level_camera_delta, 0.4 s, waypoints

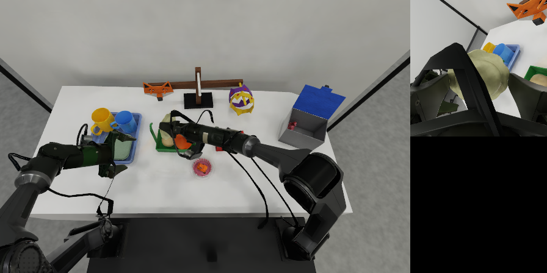R -105 602 346, -89 26 37, 41 80 44, 91. L -250 625 256, 48 78 39, -32 57 -75, 98. Camera 859, 2 89 46, 100 -2 0

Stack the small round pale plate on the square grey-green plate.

R507531432514463502497 L594491505467503446501
